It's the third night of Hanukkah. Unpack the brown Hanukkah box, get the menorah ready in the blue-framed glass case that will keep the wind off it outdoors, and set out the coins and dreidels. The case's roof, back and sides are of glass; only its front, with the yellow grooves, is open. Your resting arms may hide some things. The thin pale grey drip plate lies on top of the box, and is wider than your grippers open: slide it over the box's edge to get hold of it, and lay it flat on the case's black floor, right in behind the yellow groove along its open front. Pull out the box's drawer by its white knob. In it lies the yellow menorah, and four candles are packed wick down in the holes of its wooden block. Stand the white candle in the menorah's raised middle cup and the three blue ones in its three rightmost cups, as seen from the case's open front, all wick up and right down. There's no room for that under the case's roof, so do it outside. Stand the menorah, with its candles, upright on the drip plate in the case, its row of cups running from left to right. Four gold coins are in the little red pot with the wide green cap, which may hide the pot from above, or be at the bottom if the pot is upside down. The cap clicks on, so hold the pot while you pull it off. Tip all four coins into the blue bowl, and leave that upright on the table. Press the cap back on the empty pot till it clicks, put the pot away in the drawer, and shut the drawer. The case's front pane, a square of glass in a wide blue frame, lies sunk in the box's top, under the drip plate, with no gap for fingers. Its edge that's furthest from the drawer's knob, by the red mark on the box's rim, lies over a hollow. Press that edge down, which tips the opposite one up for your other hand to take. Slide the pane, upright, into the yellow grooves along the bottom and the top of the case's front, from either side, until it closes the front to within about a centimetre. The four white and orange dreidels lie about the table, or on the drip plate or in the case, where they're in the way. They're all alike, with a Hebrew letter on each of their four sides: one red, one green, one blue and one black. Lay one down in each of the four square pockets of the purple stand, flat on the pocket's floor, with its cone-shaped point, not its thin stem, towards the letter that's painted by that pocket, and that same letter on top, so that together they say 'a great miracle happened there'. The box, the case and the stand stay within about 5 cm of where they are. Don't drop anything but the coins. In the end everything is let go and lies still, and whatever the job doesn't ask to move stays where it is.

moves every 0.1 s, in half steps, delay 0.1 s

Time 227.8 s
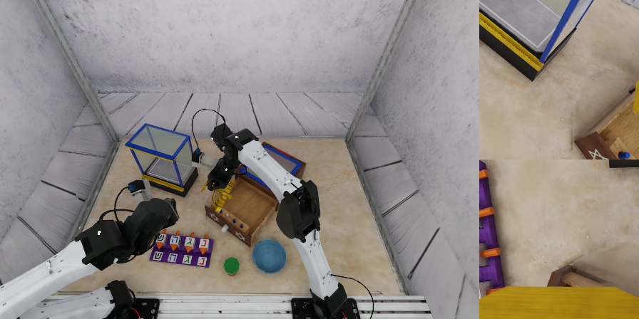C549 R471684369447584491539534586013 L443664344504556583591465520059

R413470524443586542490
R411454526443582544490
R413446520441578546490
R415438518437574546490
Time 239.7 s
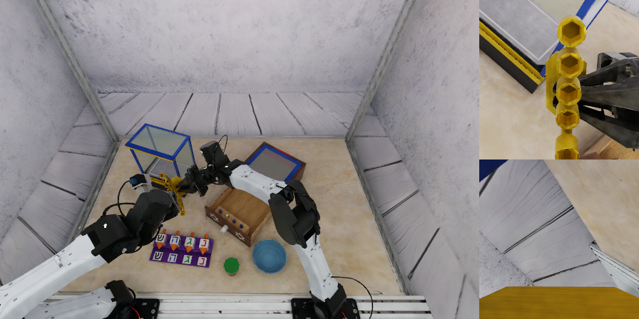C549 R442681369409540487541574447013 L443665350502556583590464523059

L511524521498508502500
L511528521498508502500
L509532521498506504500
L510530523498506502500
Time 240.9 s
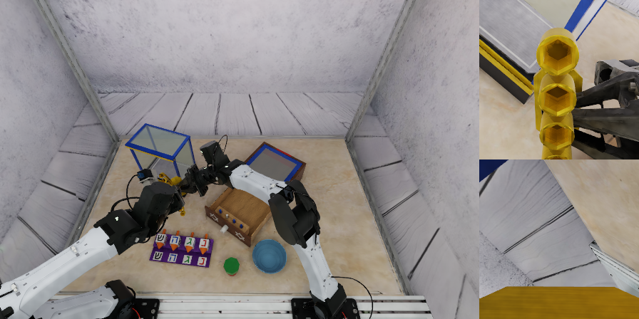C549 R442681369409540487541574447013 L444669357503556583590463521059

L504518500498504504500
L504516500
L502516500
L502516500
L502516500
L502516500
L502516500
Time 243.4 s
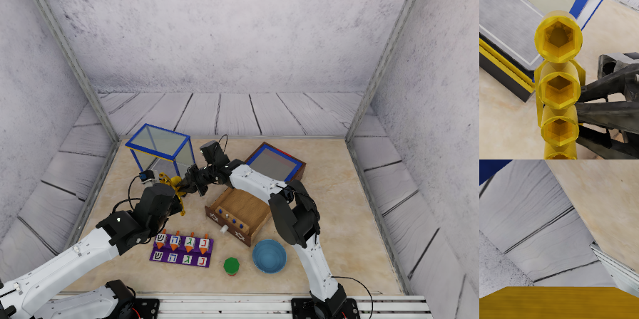C549 R442681369409540487541574447013 L444671357504556583592465520014

L502502500498500498486
hold
hold
hold
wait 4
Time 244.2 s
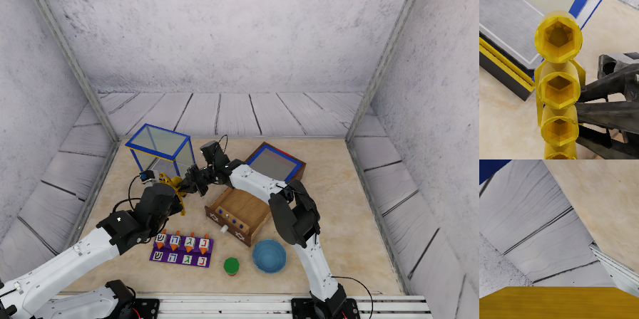C549 R443681369410541487541574446013 L445671357504557582591465520014

R500498498502500500522
R500498498502500500522
R500498498502500500518
L498486504506498498490
L498486504506498498490
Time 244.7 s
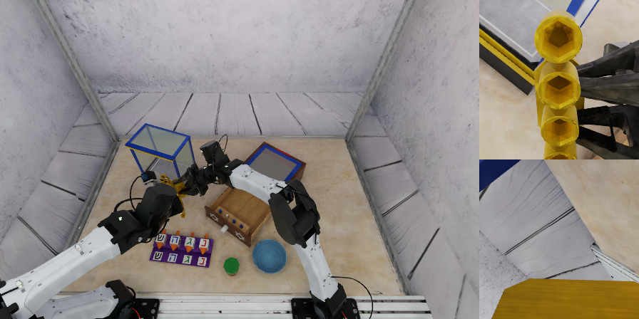C549 R442681369409540487541574447034 L445673357504559581592466520014

L498486504506498498490
R510498497 L498486504506498498490
R518494499 L498486504506498498490
R546484503 L498486504506498498490
R577472507500498498500 L498486504506498498490
R589474512524488494494 L498486502506498498490
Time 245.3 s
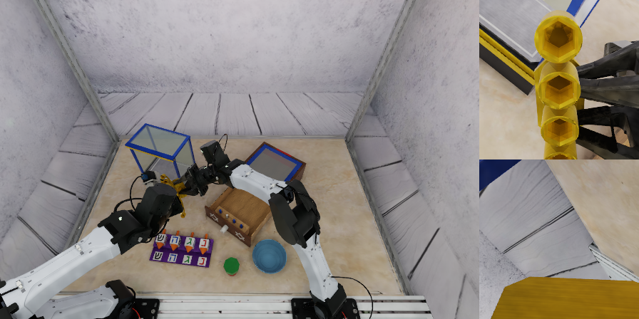C549 R445680369409540487541575449034 L445673357504559581592466520014

R591482516550478491494 L498486502506498498490
R579500509575462487500 L457502513483480491490
R570508503591450482500 L413516522463462482490
R570510497601438479500 L382530528442448476490
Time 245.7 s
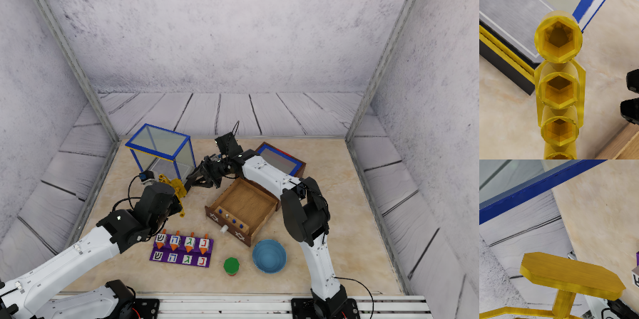C549 R456677374412546489547586480029 L438673359499563578588464531015

R576516499605434475500 L379544520432448470490
R584530497600428473500 L390560505424452467490
R590544494594424470500 L395564495419454463490
R593552486588416468500 L401562490419454461490
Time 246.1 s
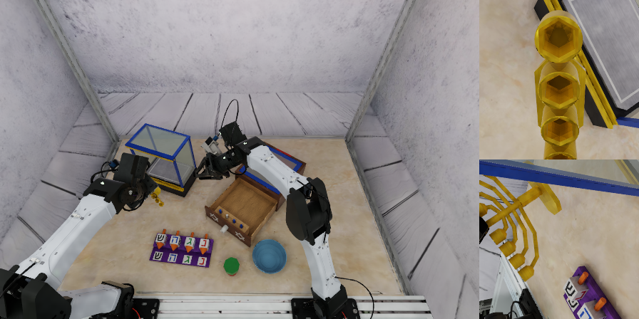C549 R464672376418557491547575545029 L415677367486585551566469569015

R593556478582410469500 L403558486419452459490
R596560468576404469500 L415558482423454461490
R598560462570400471500 L424558473425458463490
R601560455565394476500 L463564462442472470490
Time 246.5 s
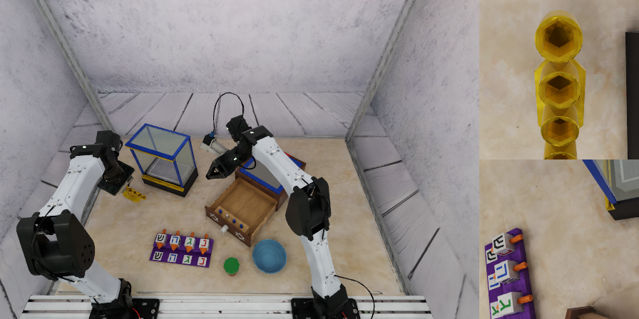C549 R475674375429569489522538590029 L395685372492598518539487591015

R601558451559390478500 L495566456458486477490
R597564448551390481500 L519564451471496484490
R590566442543390485500 L525566458477500485490
R556584440523418486500 L520562467481500489490
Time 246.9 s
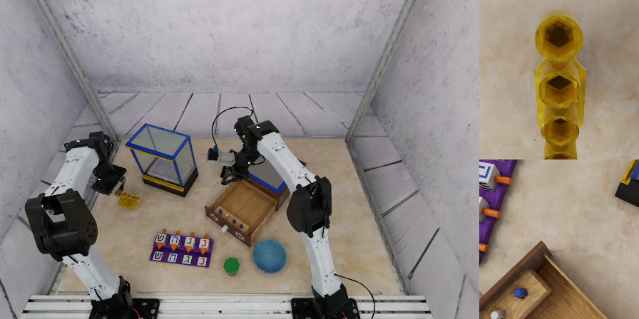C549 R486678372440578483473500596029 L391693370497600506532495595015

R522600438505446488500 L516552475485500491490
R513584449493472488500 L515546479488500493490
R506538468495486492500 L515546477488500493490
R505502480498494496500 L516538475486500493490
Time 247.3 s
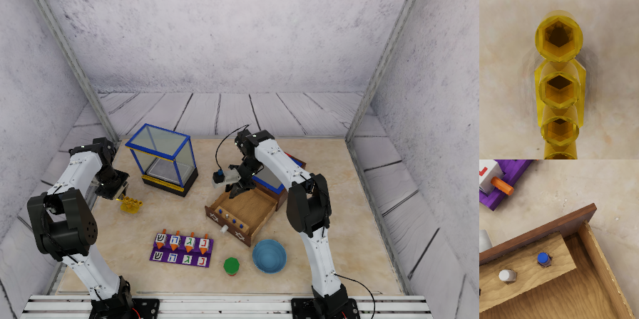C549 R488691367448581474452497588029 L391698370497600507532494594015

R513496479494498494500 L516530475485500491490
R515496477492500495500 L516522475485500491490
R514496475490502493500 L516522473483500491490
R514496475488502493500 L516522471483500491490
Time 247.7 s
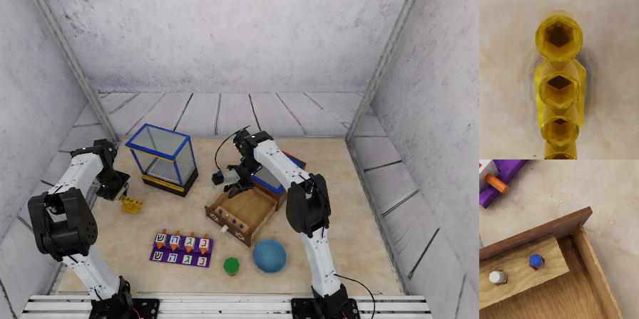C549 R488691368447582476451494587029 L391699371497600508532494594015

R516496473488502493500 L516522471483500491490
R516496473488502493500 L516522471483500491490
R516496473488502493500 L516522471483500491490
R516496473488502493500 L516522471482500493490
R516496473488502493500 L516522469484500493490
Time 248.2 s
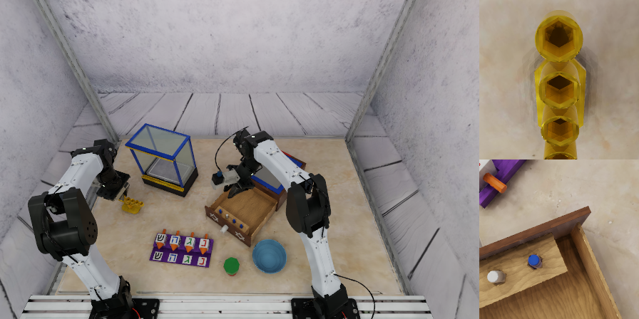C549 R488691368447582476451494587029 L392699371498600507532494595015

R516496473488502493500 L512516471486500495490
R514498475488502493500 L513510477488500495490
R511498481492502495500 L511506479490500497490
R507502488494502496500 L511506479490500497490
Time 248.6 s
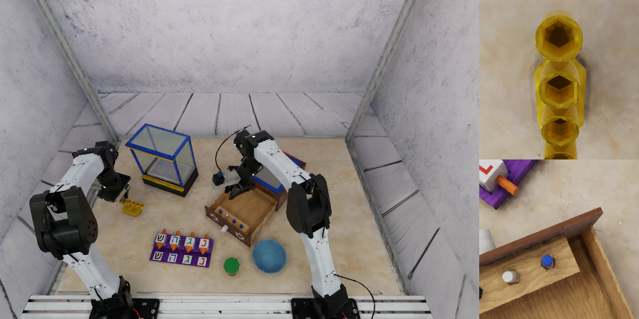C549 R489690366449582473451498587029 L392701370499600505532496595015

R505502492 L511506479490500497490
R504502494 L511506479490500497490
R502502496 L511506479490500497490
R502502496 L511506479490500497490
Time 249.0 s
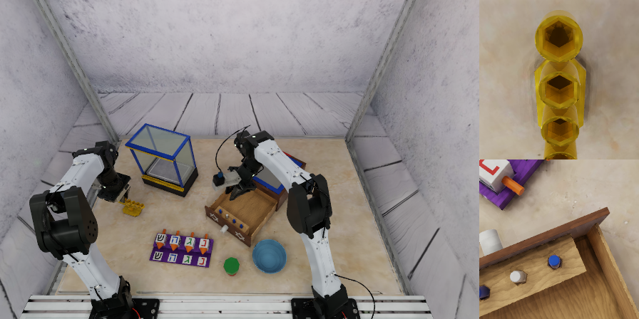C549 R490691366449582473451499587029 L392701370499600504532496595015

R502502496 L509506481490500497490
R502502496 L505506490494500496490
R502502496 L502504498
R502502496 L500504498
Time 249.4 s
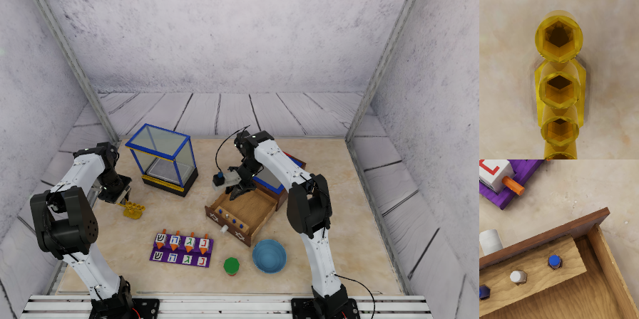C549 R490691366449582473451499587029 L393701367500600501532499595015

R502502496 L500504498
R502502496 L500504498
R502502496 L500504498
R489520489 L500504498498500498530
R477540481 L500504498498500498530
R469544482 L500504498498500500524
R465540492
R470526506506502504500 L496484502
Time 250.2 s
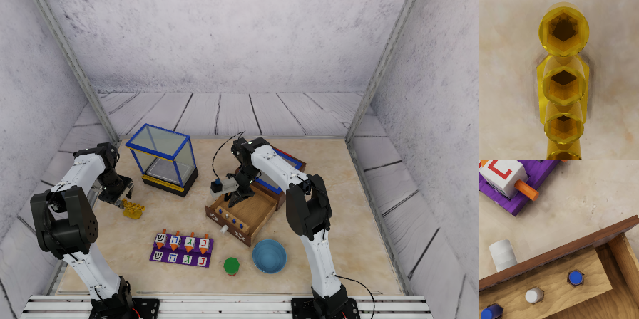C549 R487697360452582469450504587029 L394701367501600500532500595044

R475520510506504506500 L496466500
R479518509506502506500 L496446502
R478520505504502504500 L496432504
R478518503504502504500 L500416498506502500506
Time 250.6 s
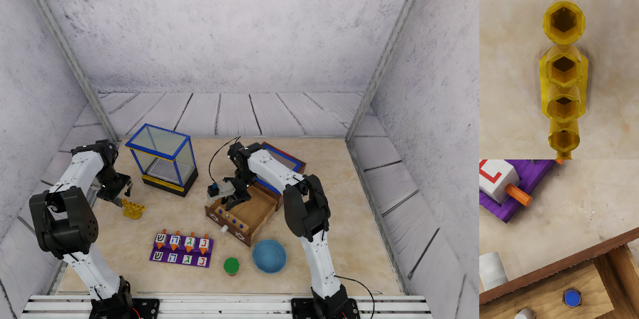C549 R485700360451582470451503587029 L394695367501600500532500595044

R476518504504502504500 L505406492508502495506
R478520503 L538404467534514476500
R478518503 L571402445561526458500
R480520503 L594398428587534444500
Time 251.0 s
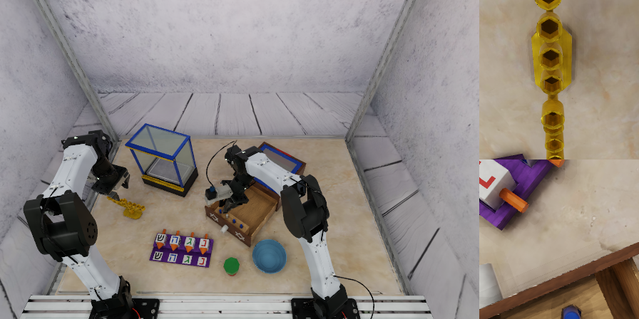C549 R483703359451582470451502587029 L398684363512599508534488593049

R480522503 L602392441602540437500
R482516505 L608396461612544435500
R486510507 L612400469614548432500
R490508507 L616394464616550432500
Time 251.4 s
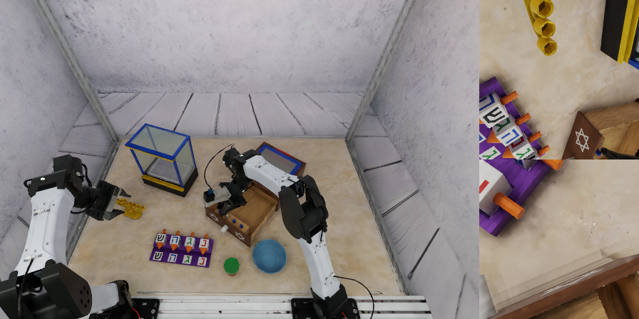C549 R481705359450582471451501587029 L413672347544577545531439573049

R492508507 L616382458620550432500
R492506507 L615376454622548436500
R492506507 L611374449620546440500
R492506507 L603390483593536458500
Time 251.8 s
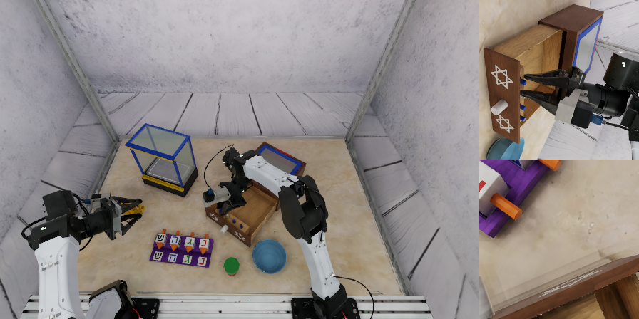C549 R481705359450582471451501587029 L429664339571529564512406531049

R492506507 L599400516571530475500
R492506507 L580420523551522485500
R494506504 L557430518541510489500
R494506502 L523430517538496494500
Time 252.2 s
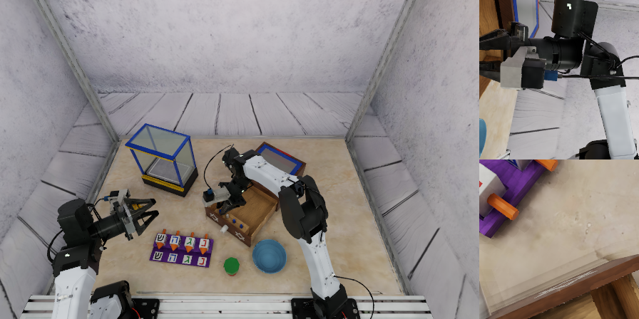C549 R481705359450582472452500588029 L443659339584511553504401514049

R496506500 L495436518534488498500
R498506500 L491452513528490500500
R500506500 L492464507524494502500
R500506500 L494470502522496503500
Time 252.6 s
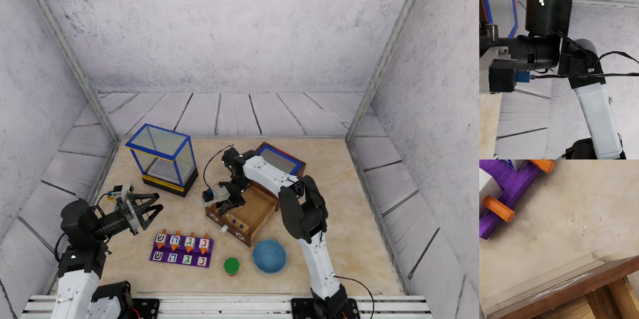C549 R481705360449582472452500588029 L442654341582506557501400508049

R500506500 L496474502520496503500
R500506500 L496476502520496505500
R500506500 L496478502520496505500
R500506500 L496478500520496505500
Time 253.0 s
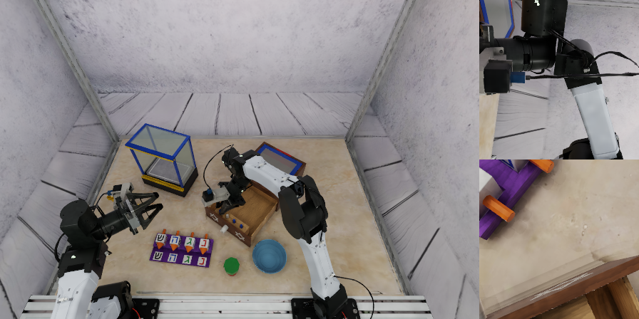C549 R480705360449582472452500588029 L442654341582505557501400508049

R500506500 L496478500520496505500
R500506500 L496478500520496505500
R500506500 L498478500520498505500
R500506500 L498478500520498505500
R500506500 L498478500520498505500
R500506500 L496478500520496505500
R500506500 L496478500520496505500
R500506500 L498480500518498505500
R500506500 L498482500516498505500
R500504500 L498482500516498503500
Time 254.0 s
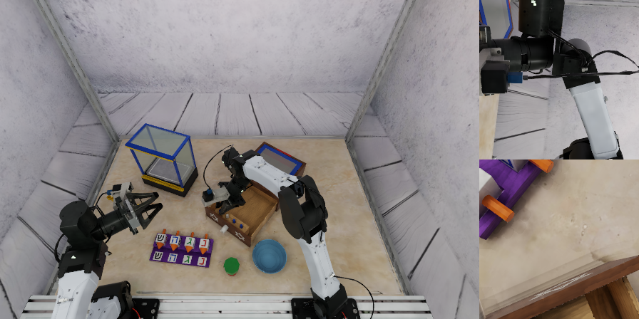C549 R481705360449582472452500588029 L442653341582505557501400506049

L498482500516498503500
L498482500516498503500
L498482500516498503500
L498482500516498503500
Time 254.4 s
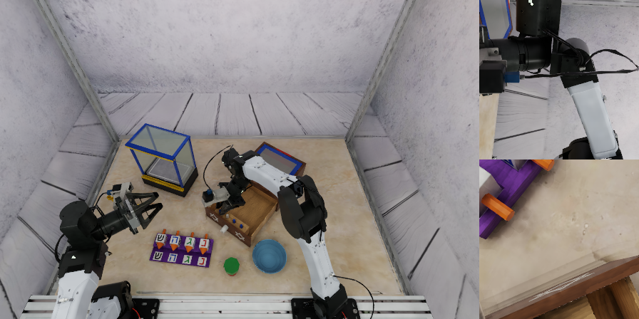C549 R481706360450582472452500588029 L442653341582504557501400505049

L498484500514498503500
R500498500500500500477 L498486500512498503500
R500498500500500500477 L498486500510498503500
R500498500500500500491 L498486500510498503500
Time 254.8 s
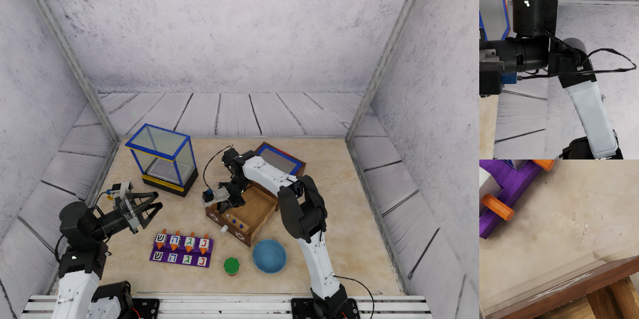C549 R481706360450582472452500588008 L442653341582503557501400504049

L498486500510498503500
L498486500510498503500
L498486500510498503500
L498486500510498503500
L498488500510498503500
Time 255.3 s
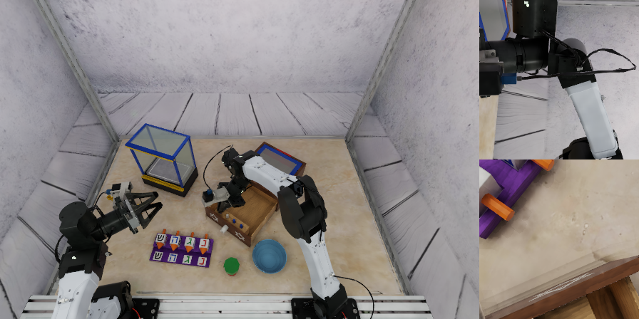C549 R481706360450582472452500588008 L442652341582503557502400503049

L498490500508498503500
L498492500506498502500
L498494500
L498494500
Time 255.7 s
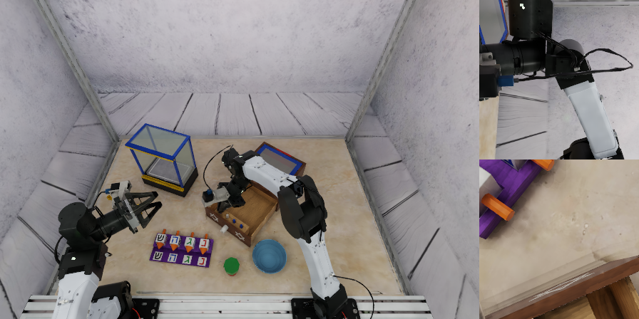C549 R481706360450582472452500588008 L442652341581502558502400501049

L500496500
hold
hold
hold
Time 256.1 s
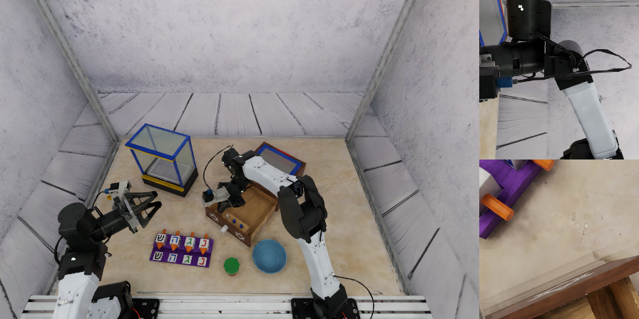C549 R481705360450582472452500588008 L442651341581502559502400500049

hold
R500478498
R500454498
R502422498
R502400496
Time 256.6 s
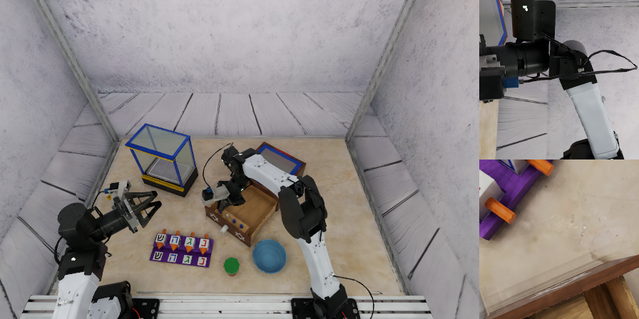C549 R480700360450582472452501588008 L442651341581502559503400499049

R494388500498510502500
R488386507496520504500
R469402516481550509500
R450418525465578516500
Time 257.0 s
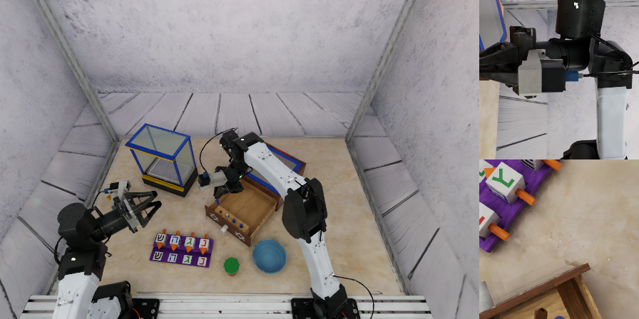C549 R478682364445581479460496591008 L442651341581502559503400499049

R434432530450594525500
R424420537446600538500
R422406537443598550500
R422394537442596560500
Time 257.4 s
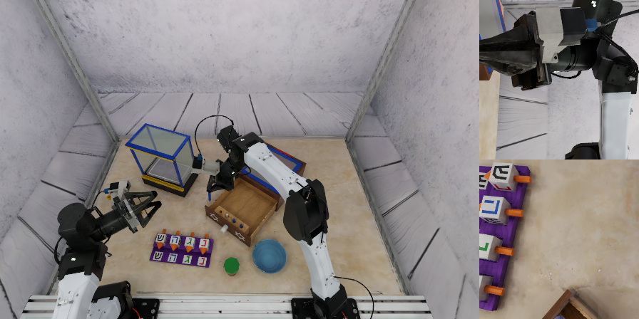C549 R470680367433573487506523597008 L442651341581502559503400499049

R428390529434586566500
R431390521431578573500
R442388506425564577500
R454384495421556581500
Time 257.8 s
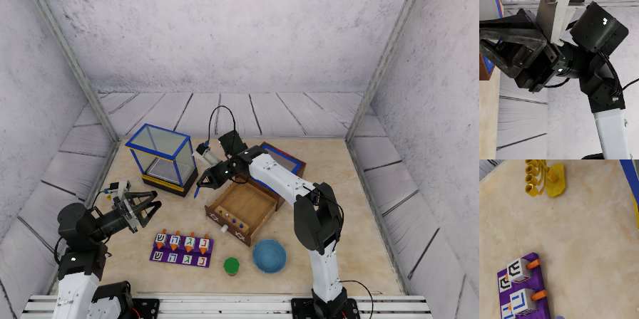C549 R462675368416554498537561570008 L442651341581502559503400499049

R469372478417542584500
R480362463417530584500
R496348442415516584500
R511340423413504582500
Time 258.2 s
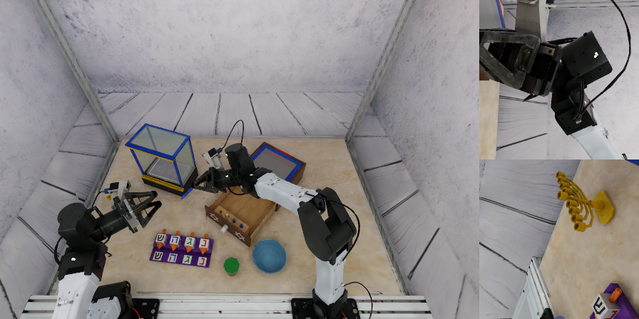C549 R459671364404527501527594521008 L442651341581502559503400499049

R512356439444498566500
R510374461475496548500
R507396482500496534500
R509420485510498525500
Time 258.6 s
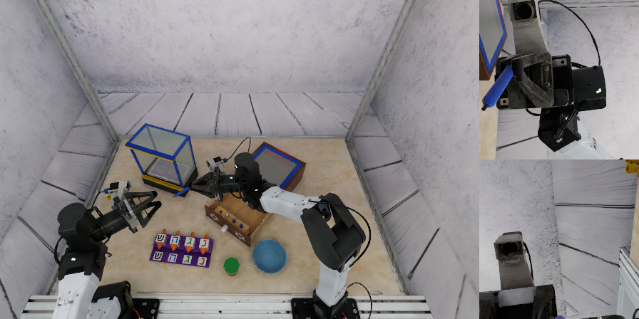C549 R459661358400507498507599491008 L442651341581502559503400499049

R509434485515500519500
R511442487517500517500
R511446487519500515500
R511446487519500515500
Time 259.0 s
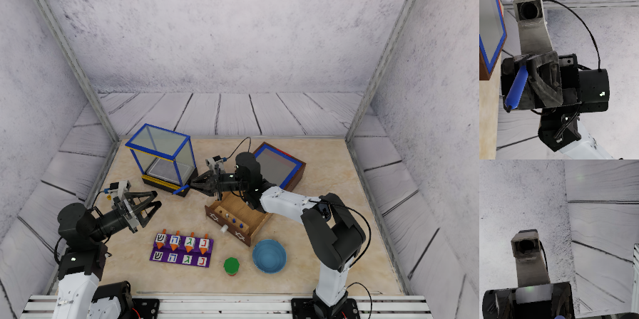C549 R459659358400505498505599489008 L442651341581502559503400499049

R511448487519500515500
R511448487519502515500
R511448489519502515500
R511448489519502515500
R511450489519502515500
R511450489519502513500
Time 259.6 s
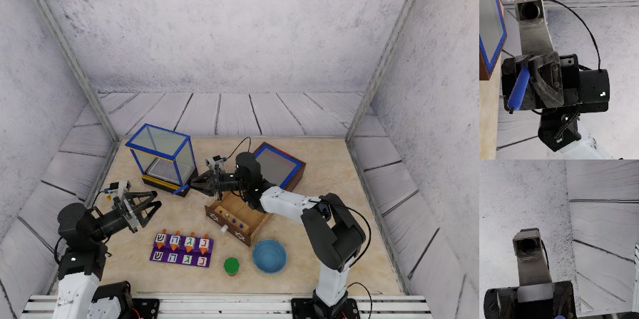C549 R459658358400504497504599489008 L442651341581502559503400499049

R511450487519502513500
R511450489519502513500
R511452489519502513500
R511452489519502513500
R509452489519502513500
R511452489519502513500
R509452489519502513500
R509452489519502513500
R511452489519502513500
R509452489519502513500
R509452489519502513500
R509452489519502513500
R511452489519502513500
R511452489519502513500
R509456489517502513500
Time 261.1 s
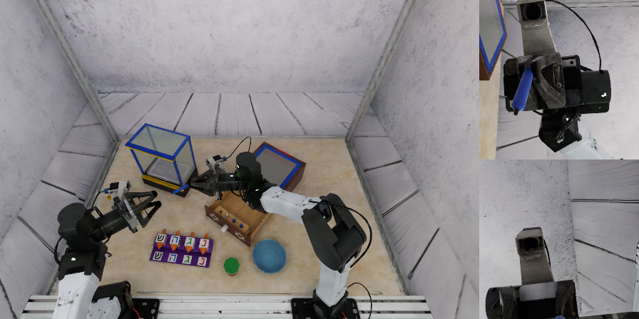C549 R460657358400503498503599490008 L442651341581502559503400499049

R507464491515502511500
R508470493515502509500
R506470494513502509500
R506470494513502509500
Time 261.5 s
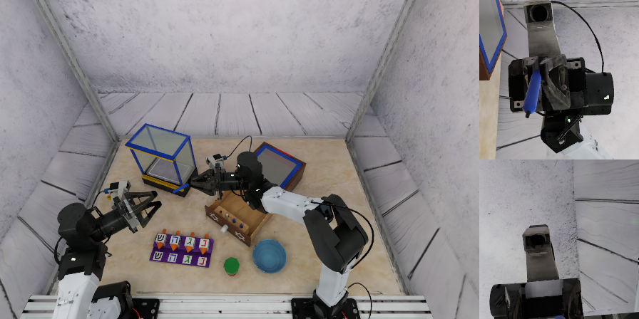C549 R460656357400502498503600491008 L442651341581502559503400499049

R506470494513502509500
R506470494513502509500
R506470494513502509500
R506472494513502509500
R504476496510500507500
R502488498506500504500
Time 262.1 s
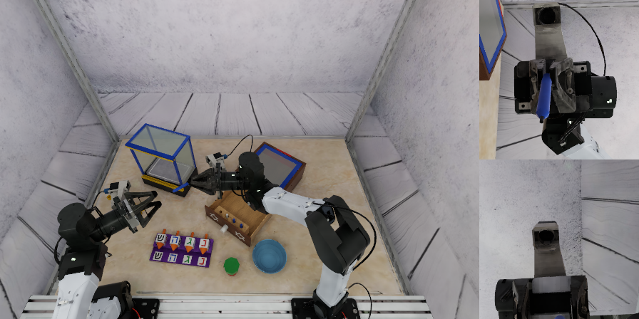C549 R460653356400499497499600496008 L442651341581502559503400499049

hold
hold
hold
L507504516
L516510531
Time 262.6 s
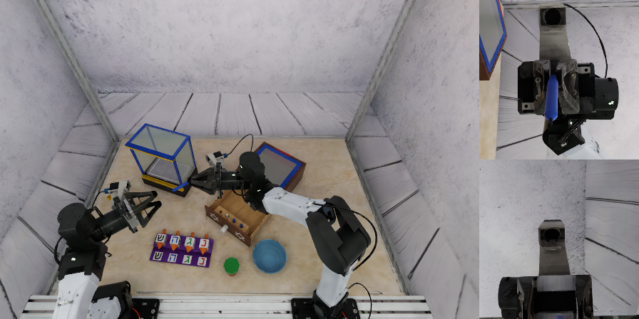C549 R460652356400499497499600496008 L442651341581502559503400499049

L520510535
L518508535
L514500527504496502500
L514496523504496502500
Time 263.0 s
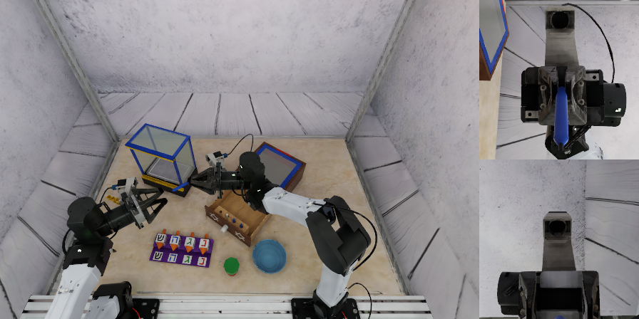C549 R460652356400499497499600497008 L446653345582503557503400501049

L515496521504496502500
L515494521506496502500
L517492521506496500500
L516490523506496500500
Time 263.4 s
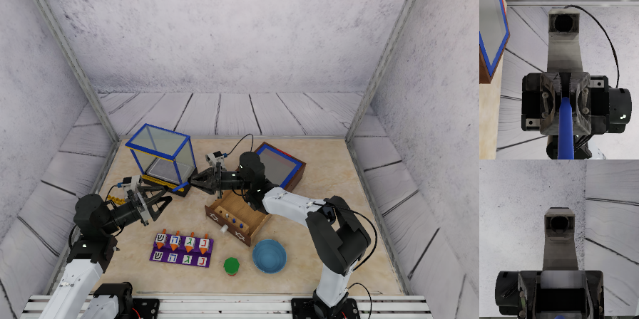C549 R460652356400499497499600497008 L449654347582503557503400502049

L516490523506496500500
L516488523506496500500
L511488515506496500500
L505490512506496500500
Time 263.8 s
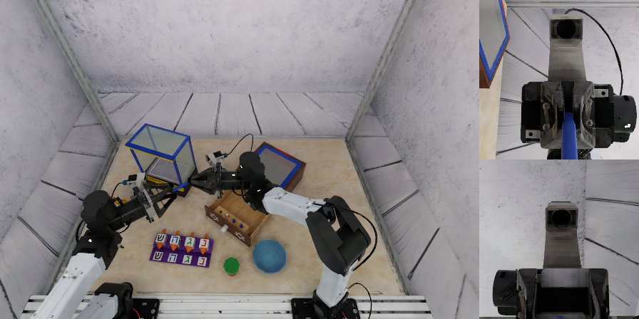C549 R460652356400499497499600497008 L452655350582504557503400503049

L500488506506496500500
L500490504
L502492502
L502492502
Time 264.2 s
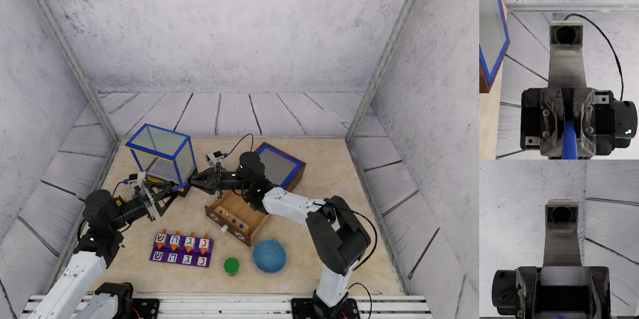C549 R460652356400499497499600497008 L451654351581504559503400502049

L502492502
L502492502
L502492502
L502492502
L502492502
L502494502
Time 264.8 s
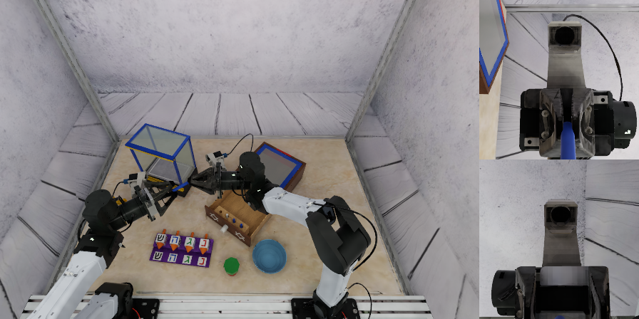C549 R460652356400499497499600497008 L451654351581503559503400501049

L502494502
hold
hold
hold
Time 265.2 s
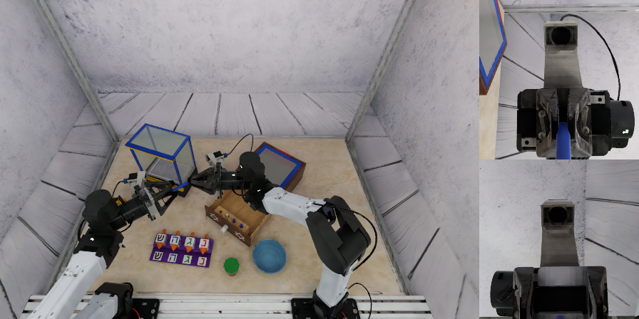C549 R460652356400499497499600497008 L452653351581503559503400501049

hold
hold
L500500500500500500460
L500500500500500500460
L500500500500500500475
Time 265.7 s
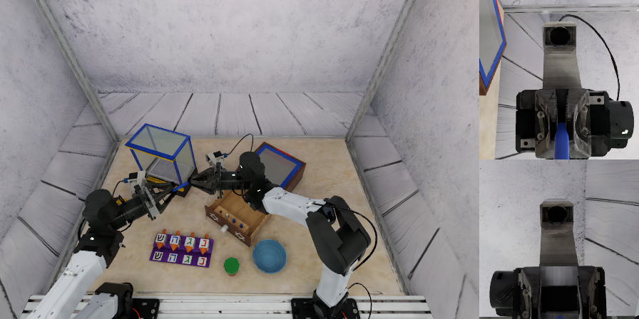C549 R460652356400499497499600497008 L452653351581503559503400500009

hold
hold
hold
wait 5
R500500502500500500516
